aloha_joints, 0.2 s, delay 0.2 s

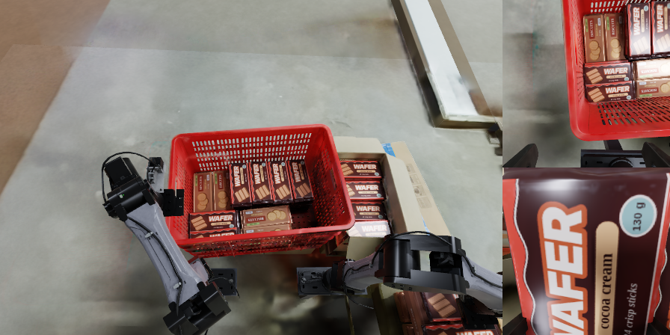R joints -104 94 67 -50 -4 -15, -66 -529 628, 4 -22 -97, -100 -3 -3, 77. L joints 35 61 70 -81 12 32, 180 288 765, 36 0 -93, 2 -100 0, 91. Camera -104 46 1480, 48 0 -88, -1 -100 0
[0.605, 1.060, 1.226, -1.416, 0.213, 0.558, 0.99, -1.821, 1.642, 1.161, -0.870, -0.074, -0.267, 0.83]

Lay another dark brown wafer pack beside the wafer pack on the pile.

[0.605, 1.060, 1.226, -1.416, 0.213, 0.558, 1.00, -1.816, 1.677, 1.119, -0.844, -0.032, -0.261, 0.78]
